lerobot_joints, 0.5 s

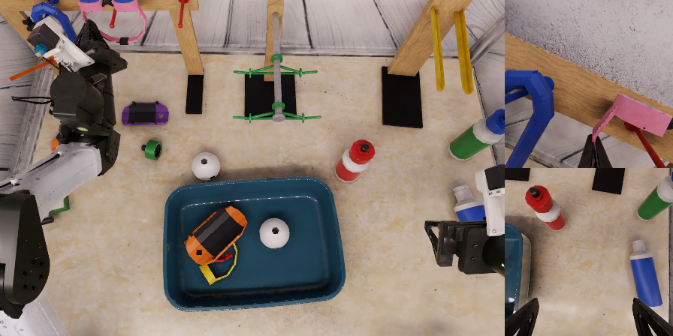R joints -12 61 64 -62 -9 -14, 255 -332 218, 53 6 -85, 7 -100 -2, 93. L joints -3 124 77 57 -14 -22, 614 312 244, 97 18 16, 10 -91 41, 4. Camera 154 -4 754, 34 1 -94, 2 -100 0
{"right_j1.pos": -11.9, "right_j2.pos": 61.1, "right_j3.pos": 63.7, "right_j4.pos": -62.5, "right_j5.pos": -9.2, "right_j6.pos": -13.6, "right_grip.pos": 100, "left_j1.pos": -3.0, "left_j2.pos": 123.8, "left_j3.pos": 77.1, "left_j4.pos": 56.6, "left_j5.pos": -14.0, "left_j6.pos": -22.0, "left_grip.pos": 4}

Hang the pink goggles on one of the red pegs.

{"right_j1.pos": -11.9, "right_j2.pos": 61.1, "right_j3.pos": 63.7, "right_j4.pos": -62.5, "right_j5.pos": -9.2, "right_j6.pos": -13.6, "right_grip.pos": 100, "left_j1.pos": -3.0, "left_j2.pos": 128.1, "left_j3.pos": 81.2, "left_j4.pos": 56.4, "left_j5.pos": -13.7, "left_j6.pos": -22.0, "left_grip.pos": 0}
